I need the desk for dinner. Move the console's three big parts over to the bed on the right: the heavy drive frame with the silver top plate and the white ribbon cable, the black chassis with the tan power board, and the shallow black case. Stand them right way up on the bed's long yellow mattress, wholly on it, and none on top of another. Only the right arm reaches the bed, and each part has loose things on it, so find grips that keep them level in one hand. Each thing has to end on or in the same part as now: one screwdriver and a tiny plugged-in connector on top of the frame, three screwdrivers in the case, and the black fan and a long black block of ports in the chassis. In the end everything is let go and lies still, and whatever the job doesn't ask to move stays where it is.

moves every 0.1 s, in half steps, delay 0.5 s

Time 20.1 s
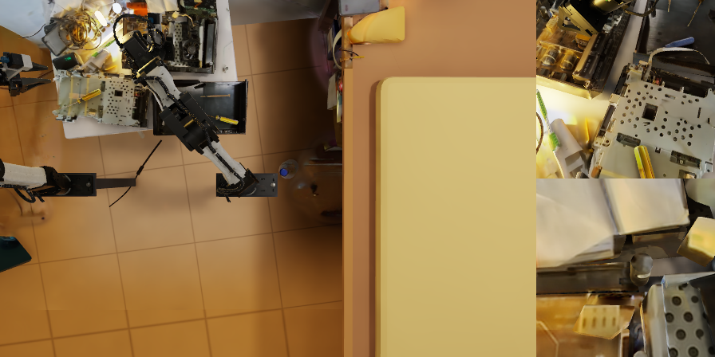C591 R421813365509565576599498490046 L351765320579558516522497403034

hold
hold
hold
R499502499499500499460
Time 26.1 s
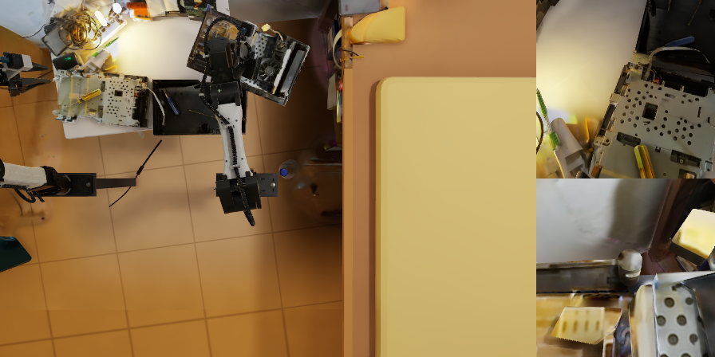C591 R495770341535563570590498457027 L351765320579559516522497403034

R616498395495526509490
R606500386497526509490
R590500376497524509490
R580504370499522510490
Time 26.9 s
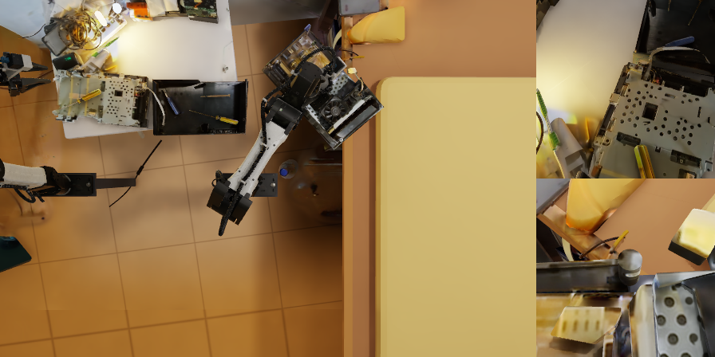C591 R547767317559565547565496424027 L351765320579559516522497403034

R536520361505510507490
R537518366506508505490
R539518367507506504490
R540514371509504503490
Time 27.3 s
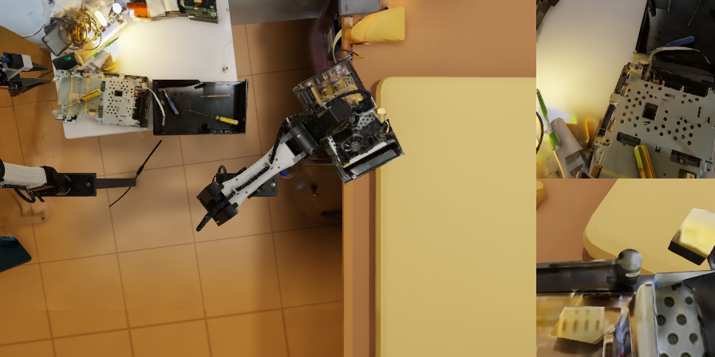C591 R567762289571563532543497410027 L351765320579559516522497403034

R547514372509502503490
R556510372508500500490
R557504373510498498490
R555502373511496494490
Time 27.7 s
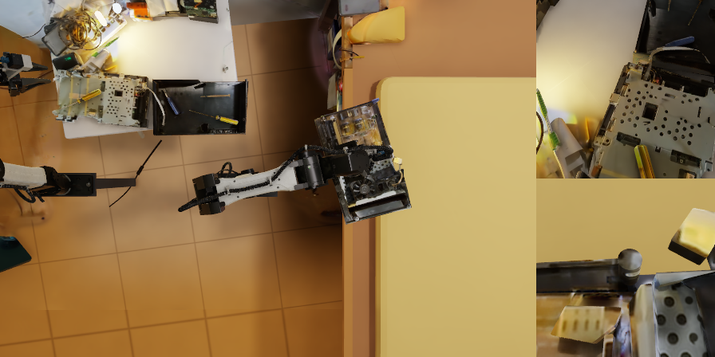C591 R576760259577562516523496403027 L351765320579559516522497403034

R555502376511490494490
R553506378514488494490
R555508376514484494490
R552510379517482494490
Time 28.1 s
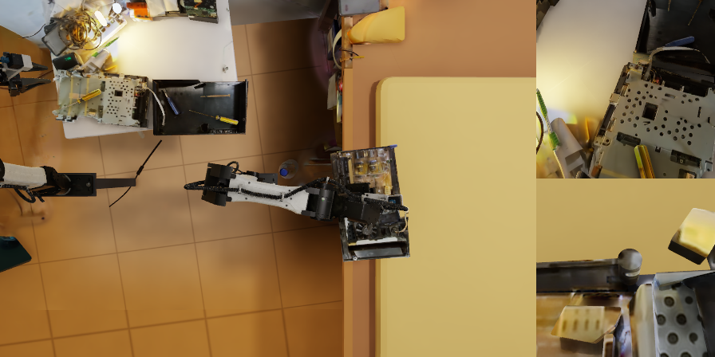C591 R583763229576565503507497400027 L351765320579559516522497403034

R562514380517484494490
R572514384518488492490
R609518418515488487490
R638522448512488481490
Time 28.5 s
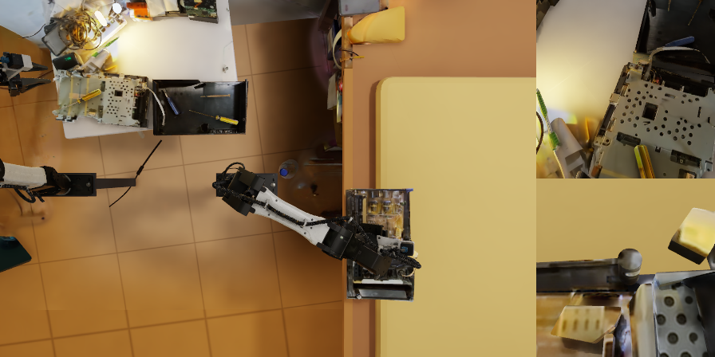C591 R590763201576565495496497400027 L351765320579559516522497403034

R651532496513486482490
R658538529516486482490
R643544551515484487490
R625546553515484490490
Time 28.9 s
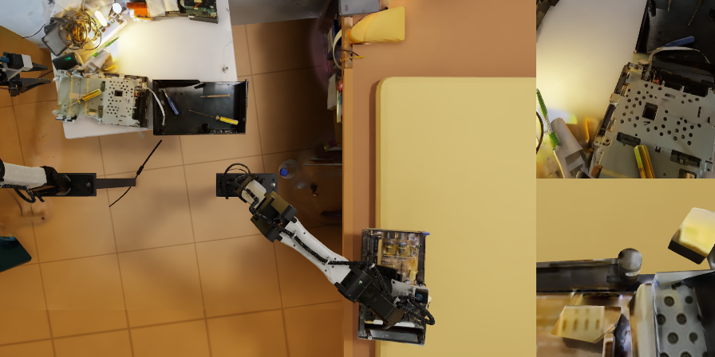C591 R601764172577563490491495401027 L351765320579559516522497403034

R585550538513486495490
R548562522513490504490
R519568520514492508490
R509570517514492508490
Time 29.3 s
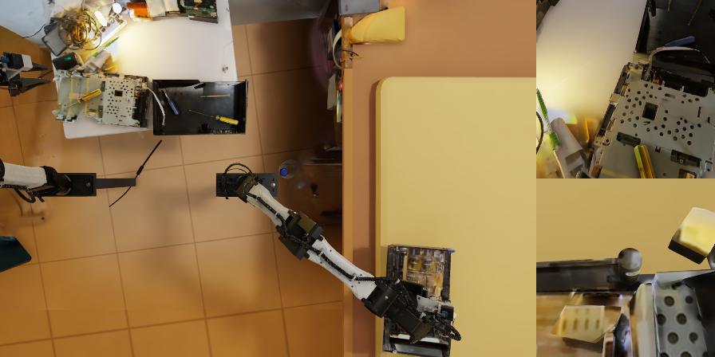C591 R622770163580559490491495401027 L351765320579559516522497403034

R507562522516492506490
R507564525516490506490
R501580528520490513490
R496590531523490516490
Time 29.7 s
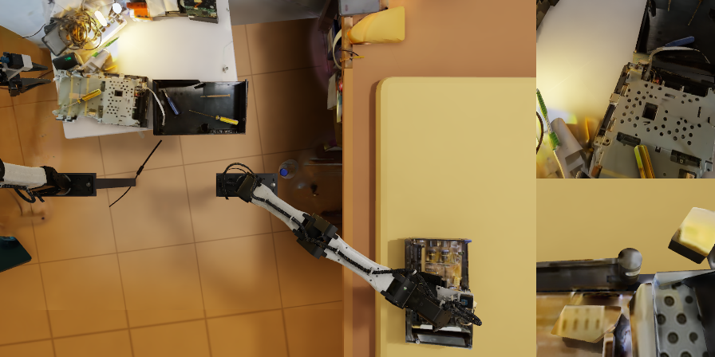C591 R636776167582557493495494400027 L351765320579559516522497403034

R486612536529492524490
R478628542532492530490
R478620542531492529518
R478610542531492526518
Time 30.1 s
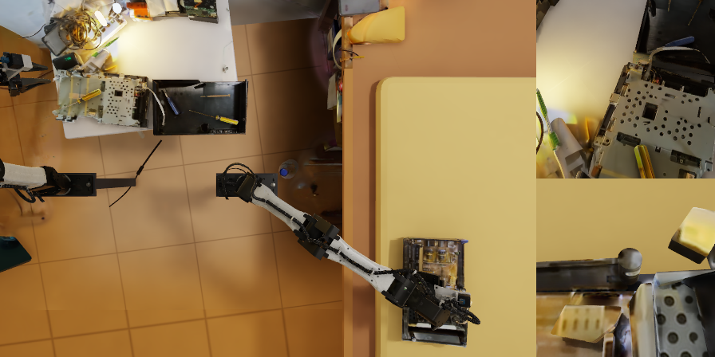C591 R635780167579560492494495400027 L351765320579559516522497403034

R476598543532494524516
R472602548534494528500
R468584549535494527500
R464566548536494525500
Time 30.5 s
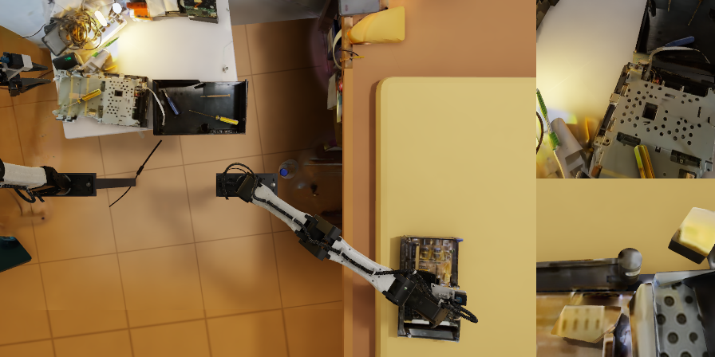C591 R634787167575565494494498400027 L351765320579559516522497403034

R461534543533496520500
R459508538530500514500
R421488555527506512500
R387464572524512509500
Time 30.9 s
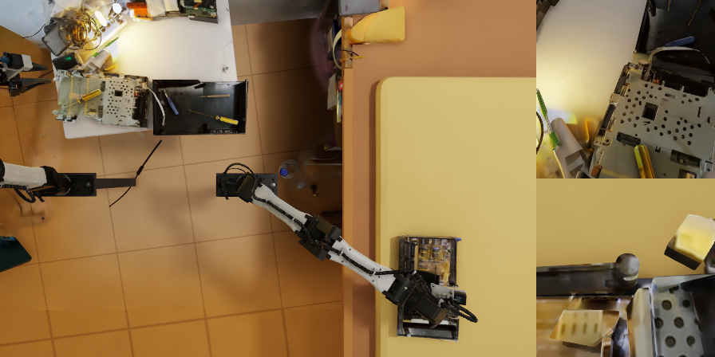C591 R634787167576565493494497400043 L351765320579559516522497403034

R355454589522516509500
R356446588517516505500
R356472590522516509500
R354506593526516516500
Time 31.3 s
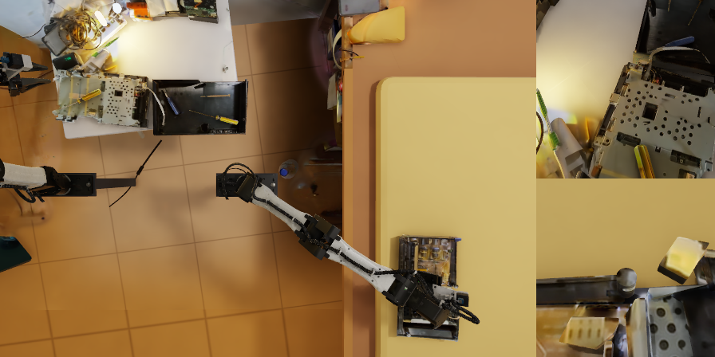C591 R634782167577564493493496400043 L351765320579559516522497403034

R355524595528516520500
R357524596528516520500
R361516595528516517500
R362520596528514517500
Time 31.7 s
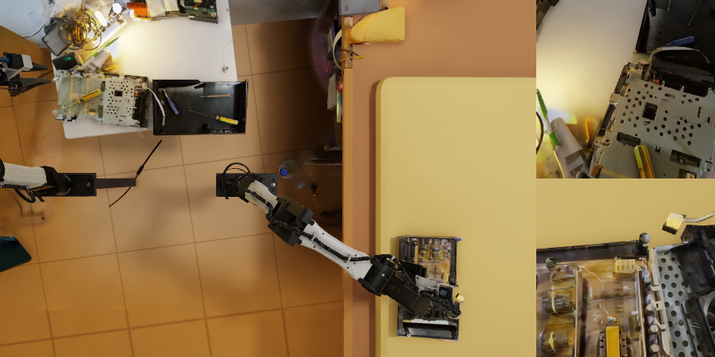C591 R613762177579560485485494401043 L351765320579559516522497403034

R380536591529512522500
R400550582531508523500
R429574562532506527500
R450592549532504530500
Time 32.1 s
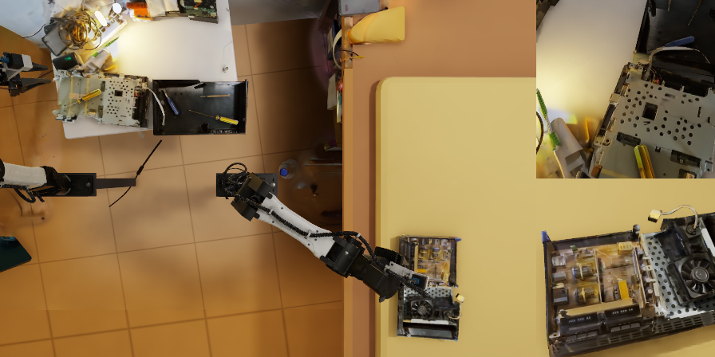C591 R592746187581553474475491404043 L351765320579559516522497403034

R473612538535500533500
R487622532535496535500
R495626528535494535500
R498624528535494535500
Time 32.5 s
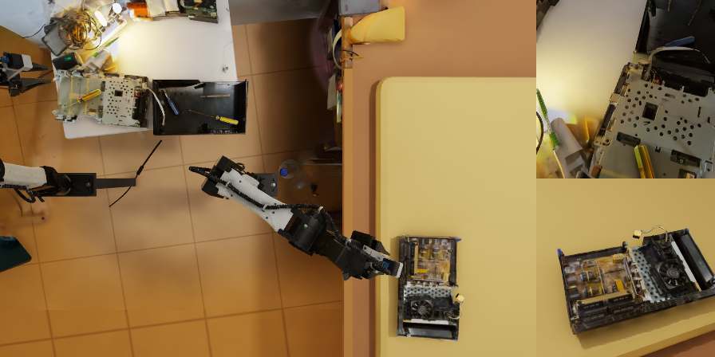C591 R574728197584541465466489407043 L351765320579559516522497403034

R500622527535494533500
R500620527535494533500
R500610527531492531500
R498584523524494525500
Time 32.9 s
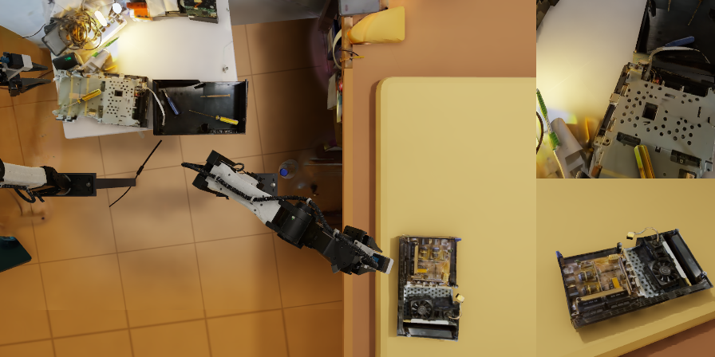C591 R569725199583540462463490408043 L351765320579559516522497403034

R499558518518494516500
R498536514512496511500
R497516509506496505500
R499506504
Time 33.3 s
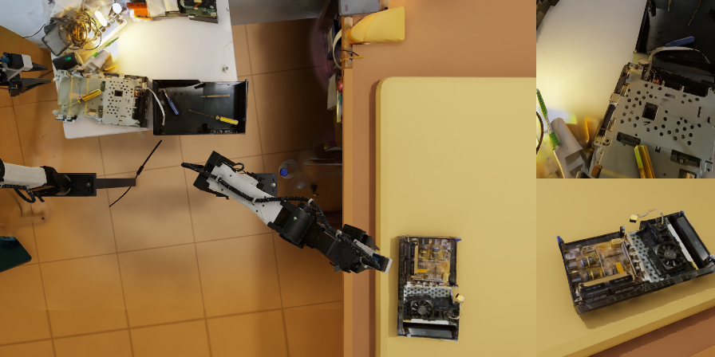C591 R569732199581547464463493408043 L351765320579559516522497403034

hold
hold
R501498496
R501498496
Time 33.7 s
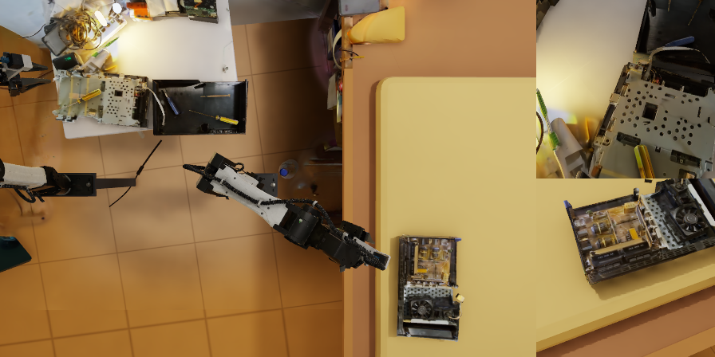C591 R569740202577556470465498406043 L351765320579559516522497403034

R501498496
R500496497
R500496497
R500496497
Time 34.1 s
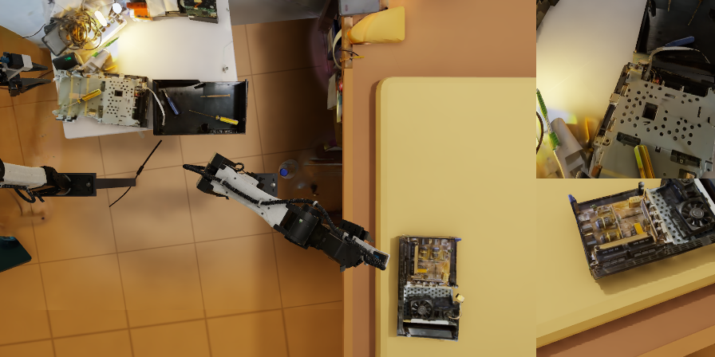C591 R569741203577558472466499406043 L351765320579559516522497403033

R500496497
R500496497
R501500520499492499500
R502504540499484499500
R500512582497466497500
R499512619497452494500
R493508657497436492493
R490504676497426489493
R483512686498420487492
R476518688500416489500
R463520684500414489495
R457516681501412487500
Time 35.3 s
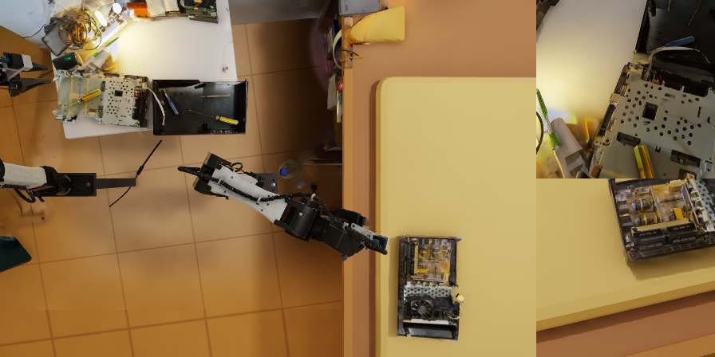C591 R569746215579560485482500402042 L351765320579559516522497403033

R445518678502410486500
R435520677504410487500
R422522670504408487500
R413522665507408487500
